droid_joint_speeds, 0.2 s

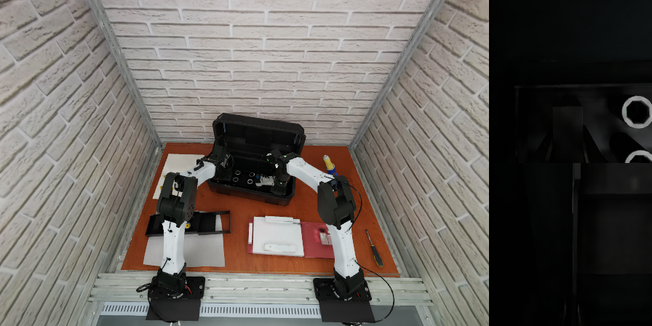R joints 27 129 105 -63 -5 -51, 394 -89 42, 1 10 -100, 98 -21 -1, 11. L joints -16 123 88 -26 3 -5, 495 157 40, 45 -18 -87, -22 -97 9, 23. Camera -118 60 895, 63 0 -78, 1 -100 1

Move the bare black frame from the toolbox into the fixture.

[0.00, -0.04, -0.01, 0.00, 0.00, 0.01, 1.00, 0.00, -0.04, 0.00, -0.02, 0.00, -0.01, 1.00]
